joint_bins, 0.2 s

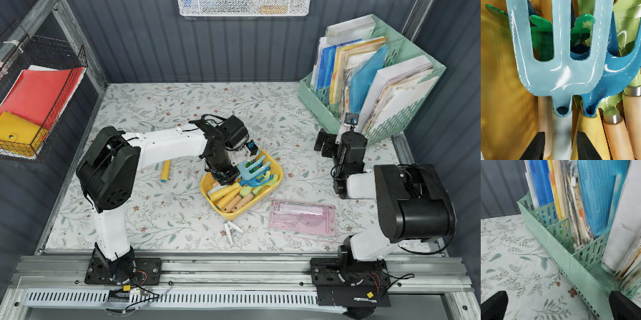R joints 2 85 21 45 8 6, 385 -315 116, 94 -11 -32, -14 -99 -7, 90. L joints -45 109 77 -49 2 13, 265 26 54, 10 -15 -98, -85 -53 0, 28. Camera -196 -37 840, 56 3 -83, 1 -100 -3

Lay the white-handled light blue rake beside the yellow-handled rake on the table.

128 128 128 128 128 128 255 128 131 122 137 128 128 78
